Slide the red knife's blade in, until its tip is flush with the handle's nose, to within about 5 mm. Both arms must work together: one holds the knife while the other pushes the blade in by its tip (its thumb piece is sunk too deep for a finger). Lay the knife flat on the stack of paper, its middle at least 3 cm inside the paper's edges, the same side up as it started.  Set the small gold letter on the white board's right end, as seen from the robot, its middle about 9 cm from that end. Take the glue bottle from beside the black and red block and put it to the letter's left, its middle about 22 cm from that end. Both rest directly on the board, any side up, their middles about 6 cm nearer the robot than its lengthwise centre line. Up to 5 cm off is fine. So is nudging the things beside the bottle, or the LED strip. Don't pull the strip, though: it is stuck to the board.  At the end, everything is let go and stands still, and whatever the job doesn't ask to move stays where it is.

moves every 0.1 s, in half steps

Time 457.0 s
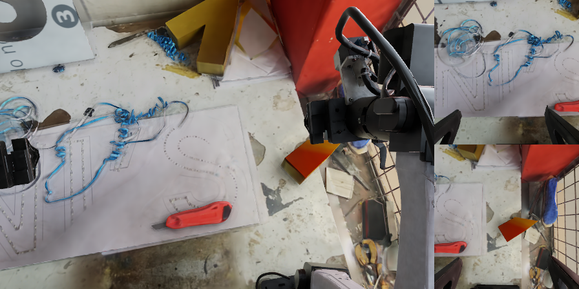C567 R550626318491588546599501516092 L415625298492587549599500516092

R480516490500484500500 L501518504497498495460
R460532481500468500500 L501536511494496490460
R443540472503454503500 L502546517493494486460
R430534467507446504500 L504548522494492484460
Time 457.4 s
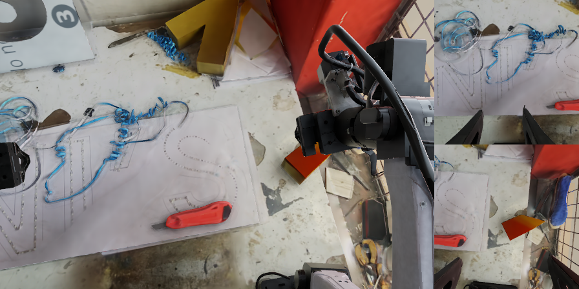C567 R545634316486590542596501529092 L415631298495590544599498517032

R427530464509444506500 L504548522495490482460
R426532466507442506500 L506548522497490481477
R426534466507442506500 L506548522497490481500
R426536466507442506500 L507548521496490478500
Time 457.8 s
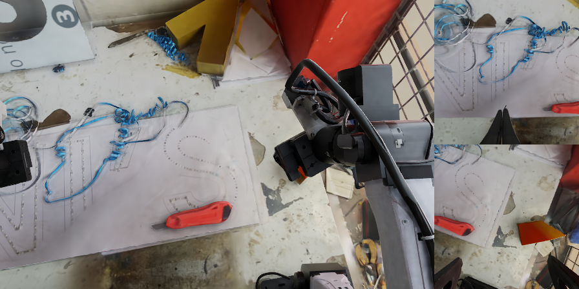C567 R537640311476589538586502551092 L415639301499591541598492520000

R427534464506442508500 L507548521496488478500
R429534464506442508500 L504548522496488478500
R427534464506442508500 L504548522495488480500
R427534464506442508500 L504548522495488480500
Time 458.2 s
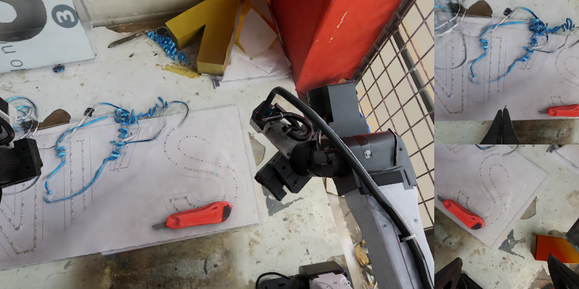C567 R525649306464589528565503576092 L416649304506593536595484526000

R429534462506442508500 L505550520495488480500
R429534462506444508500 L505548520496488478500
R430534460504444507500 L505548520496488478500
R432534461504444509500 L506548522496490478500
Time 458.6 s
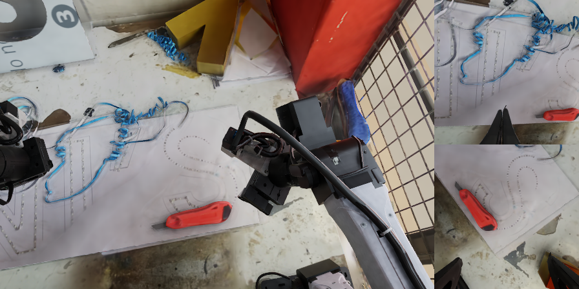C567 R515657301456588518541502591092 L416658306512594532592477531000

R434538461502444509500 L506550522495490480500
R434542461500444508500 L506550522495488480500
R438544462500444508500 L505550520495488480500
R443542466500446508500 L505546520496488478500
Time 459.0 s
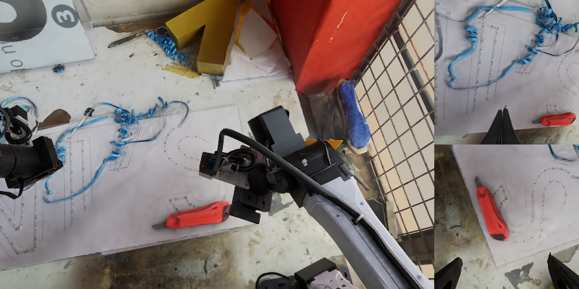C567 R506664296452587506515502599092 L417666309519594528589472536000

R459528474500460508500 L504530516496490482500
R465526476500462508500 L503514511499494487500
R468524479502462509500 L502502509504496493500
R469528477500462506500 L500498508504496495500
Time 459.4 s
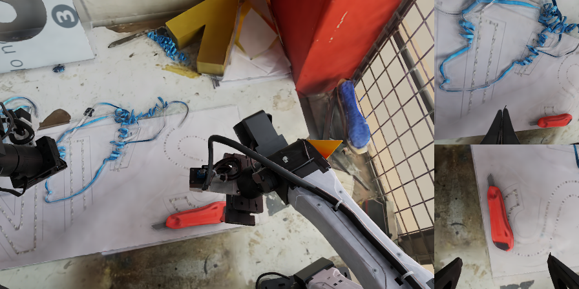C567 R502669294451587498499502600092 L417669310522594526587469539000

R476518481498472506500 L500498506504496495500
R478512484500476508500 L500498506504496495500
R477512485500478508500 L500498506
R479514484498478508500
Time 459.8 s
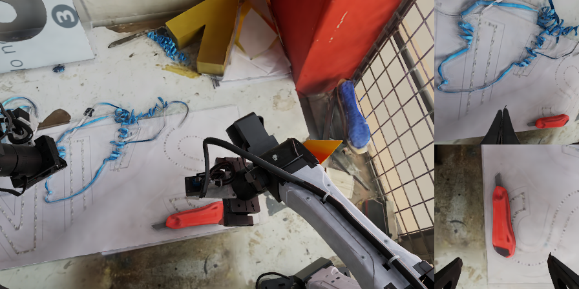C567 R500673292451587492486501599092 L417669310523593528586467540000

R479514484496478507500
R481512485498480508500
R479512484498480508500
R481508485498482508500
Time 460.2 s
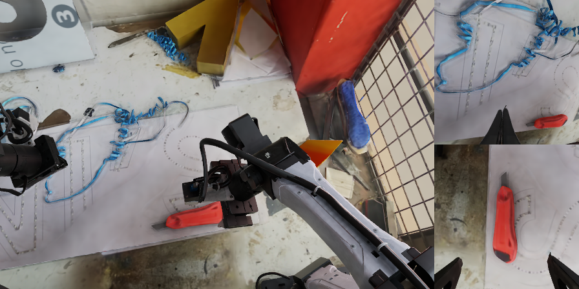C567 R498676292452587488478501597092 L417669311524593528585466540000

R483504487498486506500
R487500488498490506500
R488498491498492506500
R488498491496494505500
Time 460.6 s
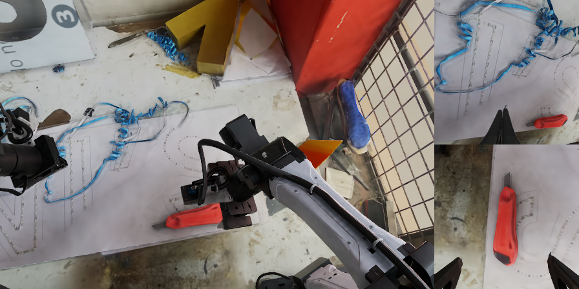C567 R498676291452587486474501597092 L417669311524593528585466540000

R488498491496496505500
R491496494496496505500
R495496496
R497498497
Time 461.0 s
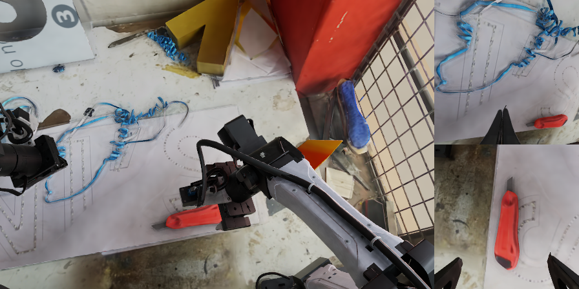C567 R497676290451586484472502596092 L417669311524593528585466540000

hold
hold
hold
hold
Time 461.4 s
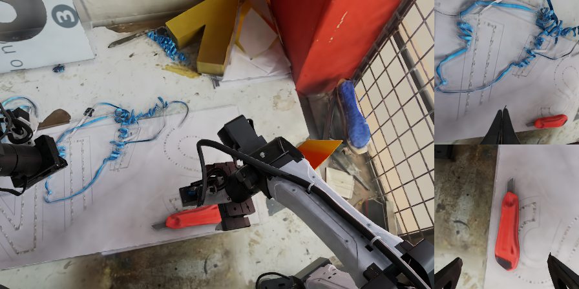C567 R496676290450585484472502596092 L417669311524593528585466540000

R492528500500502500474
R482558499500502500474
R485564494497502497487
R491564489493504494500
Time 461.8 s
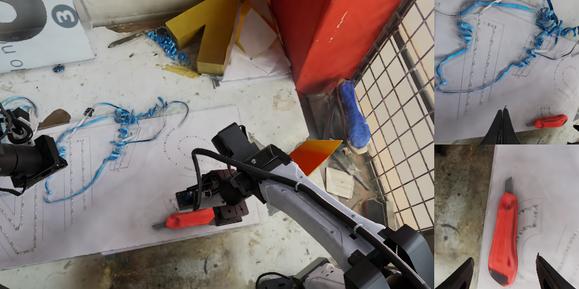C567 R493684290449585485470499595066 L417669311524593528585466540000

R491556494497506497500
R493554494495506495500
R500540492495506495500
R499534496497506495500
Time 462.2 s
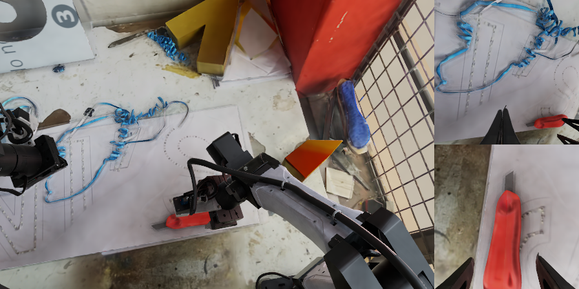C567 R491691290449584484470500596066 L417669311524593528585466540000

R501530498497506495500
R501530496497506495500
R503528497497506495500
R502520499499506496500
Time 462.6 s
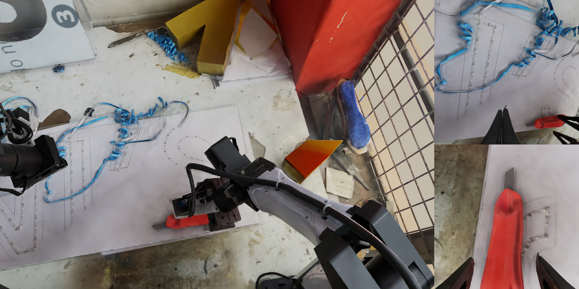C567 R490695289449584484471500596066 L417669311524593528585466540000

R502520499500506494500
R502522499499504496500
R502526499500504494500
R504522499498506493500
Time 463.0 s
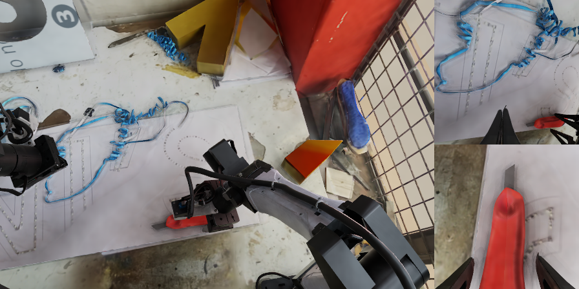C567 R490697289449584484471501596066 L417669311524593528585466540000

R506514500500506494500
R508510502500506494500
R508508502502504494500
R505506504501504496500
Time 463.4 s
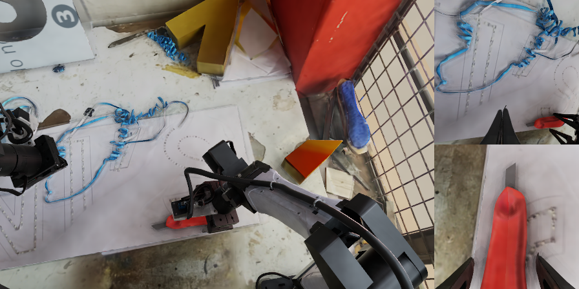C567 R490698288449584484471501596066 L417669311524593528585466540000

R505506504501504496500
R505506504501504496500
R506504502
R504504501
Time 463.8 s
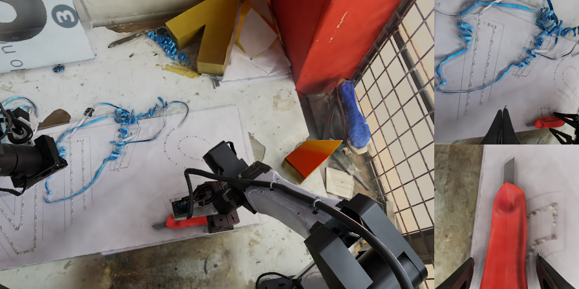C567 R490699289450585485473501596066 L417669311524593528585466540000

hold
hold
hold
R498498499500500500460
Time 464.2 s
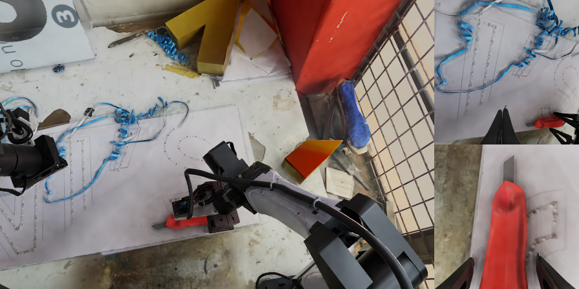C567 R491699289450585485473501596057 L417669311524593528585466540000

R500498500500500500460
R500498500500500500472
R498498499500500500472
R498498499500500500472
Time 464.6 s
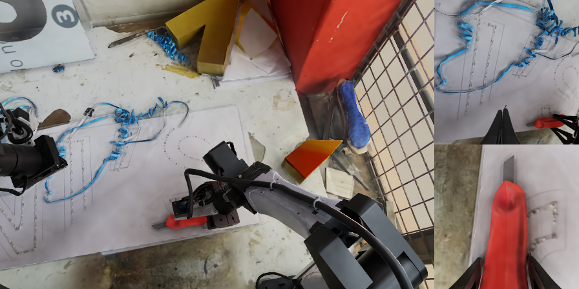C567 R490699289450585485473501596048 L417669311524593528585466540000

hold
hold
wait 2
R496470507500496500490 L512508503
R495440511 L525518507501500498500
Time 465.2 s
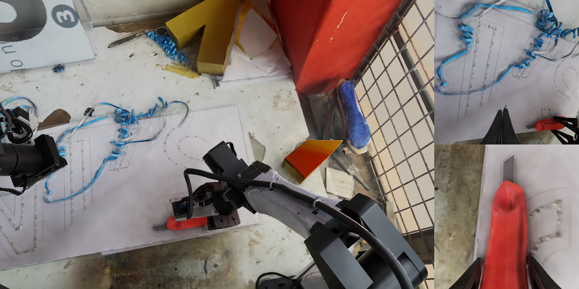C567 R492698287453586482473506596048 L417670311523593529585466540000

R485418523505492505490 L534524503499500496500
R465420561513490512490 L543524501500500494500
R455434583513488512490 L546522504502500494500
R456452587509490511490 L546518504502500492500
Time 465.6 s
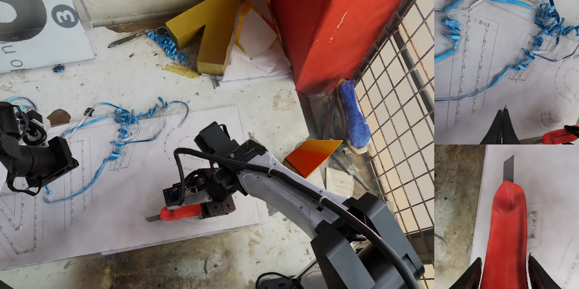C567 R487688294454587481470504595048 L422675313524592529585465539000

R462470587506490508490 L546514504502500492500
R460472587504490507490 L548512505503498490500
R459472588506490510490 L550512505503500490500
R457472590506490510490 L551512503503500490500
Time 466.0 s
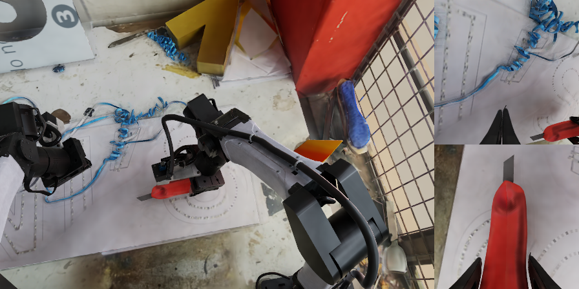C567 R482686306455587480466504594048 L427679314526592530584463539000

R459472588504490509490 L548512505503500490500
R461474583503490511490 L547512502503500490500
R473480563503492511490 L537506502502498492500
R477480554503492511490 L535504499500500492500
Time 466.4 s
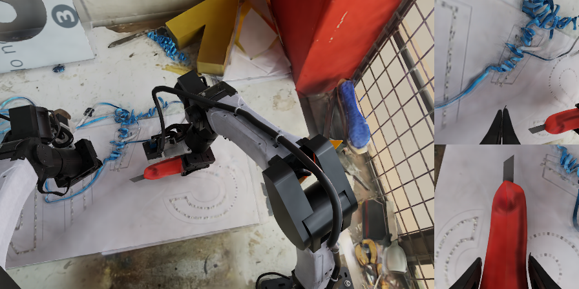C567 R477685317456587478463504593048 L432682315528591531583461539000

R479480548504494509490 L533502501502500492500
R476480550503494511490 L531504500502500492500
R482482543502496509490 L530504498500500494500
R485484539502496509490 L527502499500502494500
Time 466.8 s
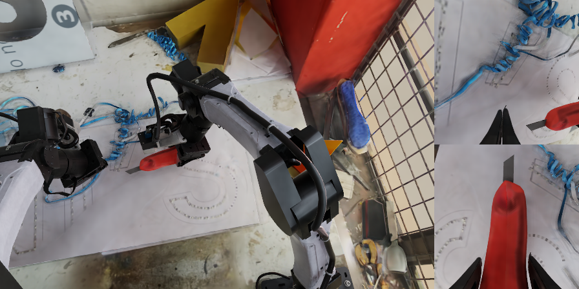C567 R474683322456587478460503592048 L434683316529590532582460540000

R487486534502496509490 L525500500502502494500
R487486534502496509490 L523502498502502494500
R489486532502498509490 L524504496500502494500
R489486532502498509490 L524502496500502494500
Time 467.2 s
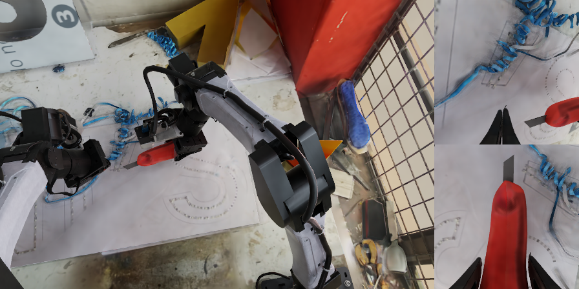C567 R473683325456587478459503591048 L436684316529590533582459539000

R492486529500498508490 L523502498
R493488525500498508490 L521502498
R495490519502498509490 L518500496
R496490515502500509490 L516500496
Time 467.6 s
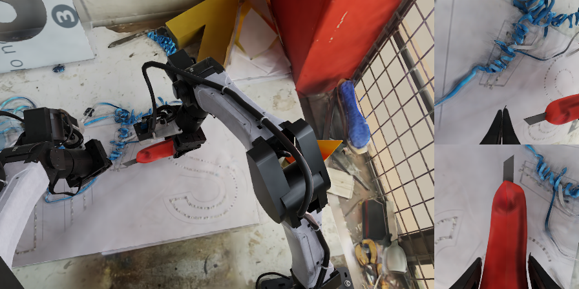C567 R472683326456587477459503591048 L436684316530590533582458539000

R496490515500500508490 L516500496
R498490514500500508490 L513498497
R496490515500500508490 L509498498
R497492512500500508490 L504498499
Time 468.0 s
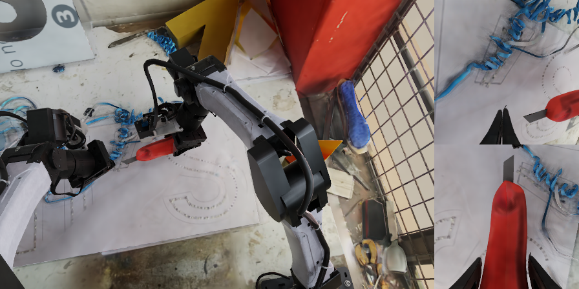C567 R472682328455586477459502591048 L438684316532589532582457539000

R496494507
R498496501
hold
hold
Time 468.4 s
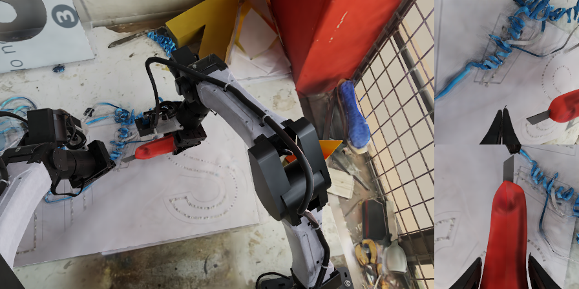C567 R471681328453585477459502591048 L438685316532589532581457539000

hold
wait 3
L515496504
L531496508
L540496513
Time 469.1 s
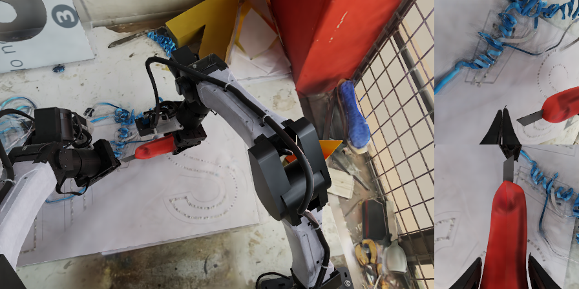C567 R471681328453585477459502591048 L441684316533589532582456537000

L539498517
L519498513499494502500
L525496515
R495500495 L528496518
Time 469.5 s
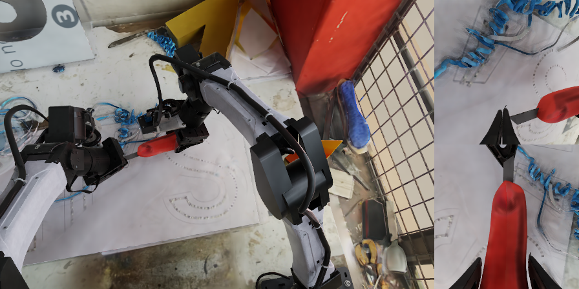C567 R473681329453585478460501592048 L446685318530590532582458540000

R495500495 L534496520
R493500494 L530496519
R493500494 L530494520
R493500494 L529494522502504494500
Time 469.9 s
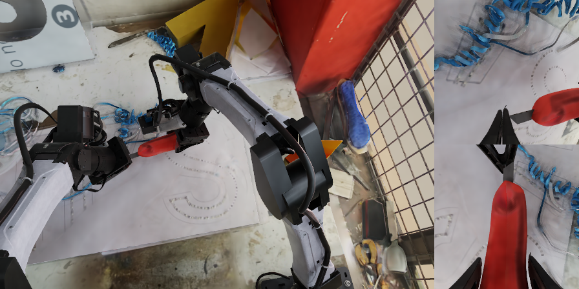C567 R473682330453586478460501592048 L448685318529590532582460541000

R493498494 L533492523502504494500
R493498494 L532488527504504495500
R491498494 L529486531505502495500
R493498494 L522484533507502496500
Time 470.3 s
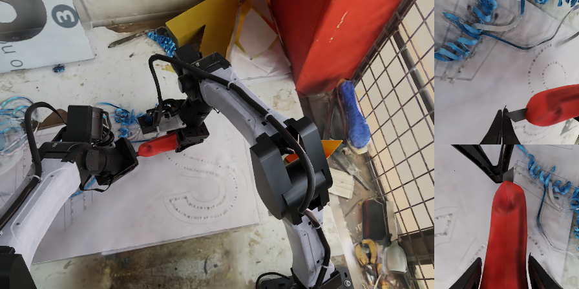C567 R473682330453586479460501592048 L451686318530591530582460541000

R494498492 L518482534507502498500
R493498494 L512482532507502498500
R495498495 L510482532507502498500
R495498495 L508482531507502498500
